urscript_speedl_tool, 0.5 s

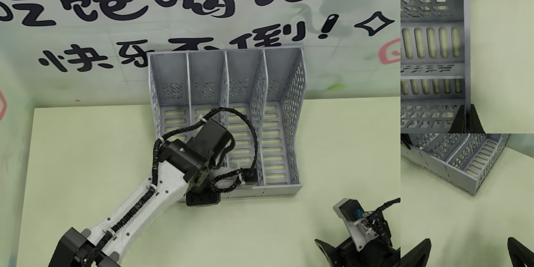R 280 911 146, -41 71 57, 82 1 58, 93. L 23 957 242, 25 97 2, 5 1 -100, 6. Camera 1050, 0 93 36, 100 0 0

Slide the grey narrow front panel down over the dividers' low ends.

speedl(in_tool([0.000, 0.000, 0.000, 0.00, 0.00, 0.00]), a=5) # right
rq_move(0) # right
speedl(in_tool([0.002, 0.001, 0.000, 0.00, 0.03, 0.01]), a=5) # left
rq_move(173) # left
